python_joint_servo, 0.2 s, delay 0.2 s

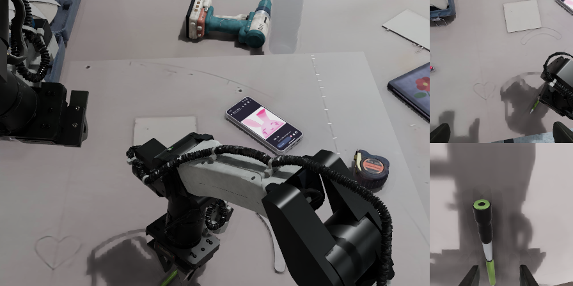R joints 49 129 99 -63 -15 83, 238 110 21, -23 12 -96, -56 -83 3, 37. L joints 13 78 98 -84 7 11, 278 270 310, 46 -3 -89, -1 -100 2, 94. Camera -146 12 792, 66 6 -75, 9 -100 0
right.servo_j([0.860, 2.251, 1.726, -1.108, -0.256, 1.452])
right.gripper.move(0.037)
left.servo_j([0.222, 1.353, 1.711, -1.462, 0.126, 0.189])
left.gripper.move(0.094)

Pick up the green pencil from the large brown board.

right.servo_j([0.859, 2.268, 1.671, -1.039, -0.222, 1.453])
right.gripper.move(0.034)
